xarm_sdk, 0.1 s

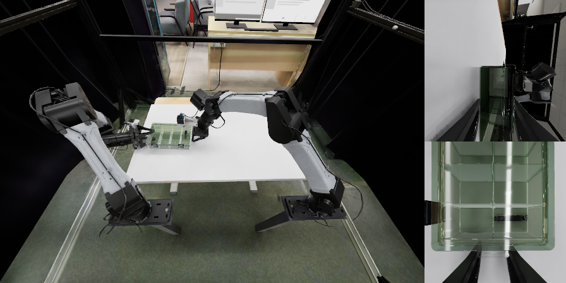R 331 145 27, -5 48 -87, 100 1 -5, 40. L 336 346 38, 37 -90 -23, 6 -23 97, 51. Camera -109 81 571, 60 -4 -80, -3 -100 2
right.set_servo_cartesian([331.1, 144.8, 27.4, -176.7, -29.0, 89.0])
right.set_gripper_position(358)
left.set_servo_cartesian([335.9, 346.0, 38.0, 103.4, -2.0, 21.9])
left.set_gripper_position(461)

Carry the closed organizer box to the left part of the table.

right.set_servo_cartesian([337.3, 152.0, 32.7, -178.4, -36.6, 92.8])
right.set_gripper_position(0)
left.set_servo_cartesian([326.0, 344.5, 43.9, 105.5, 1.3, 21.4])
left.set_gripper_position(411)
